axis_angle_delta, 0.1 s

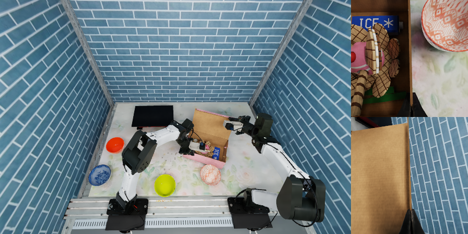R 387 -248 249, 82 48 -32, 44 -15 89, 2. L 259 -39 74, -21 -50 -84, -94 33 3, 2. Camera -135 77 889, 64 -2 -77, -1 -100 1

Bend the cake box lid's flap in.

right position: -0.5 0.6 0.6; rotation: -0.31 -0.95 -0.04 14.7; gripper: 0.0
left gripper: 0.0
